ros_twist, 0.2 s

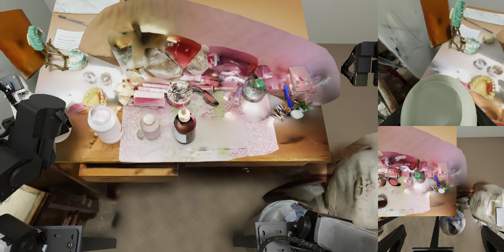R 270 -360 324, 48 -2 -87, -2 -100 1, 93. L 282 293 139, 74 38 -56, 44 -90 -4, 71. Camera 1 -25 720, 38 -3 -92, -2 -100 3

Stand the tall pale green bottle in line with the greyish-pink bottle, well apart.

right_twist: {linear: {x: 0.000, y: 0.000, z: 0.000}, angular: {x: 0.00, y: 0.00, z: 0.00}}
right_gripper: {position: 0.093}
left_twist: {linear: {x: 0.001, y: 0.002, z: -0.053}, angular: {x: -0.01, y: -0.01, z: 0.02}}
left_gripper: {position: 0.030}
